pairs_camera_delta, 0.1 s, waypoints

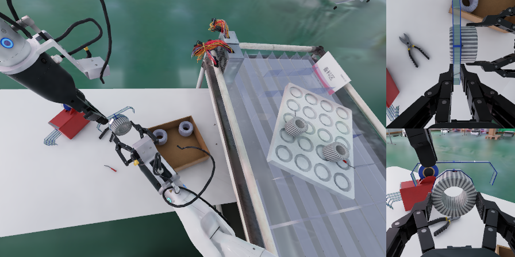R -231 0 560, -68 -65 35, 73 -54 41, 62. L -272 -26 510, 11 40 91, 68 64 -36, 10. Camera 717, 15 -47 -87

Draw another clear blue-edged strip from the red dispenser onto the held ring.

R: position x=+0 y=+0 z=+0 rotation rx=-0.2 ry=-0.4 rz=-0.1 grip=-16 | L: position x=+0 y=+6 z=+7 rotation rx=+0.0 ry=+0.0 rz=+0.1 grip=-5
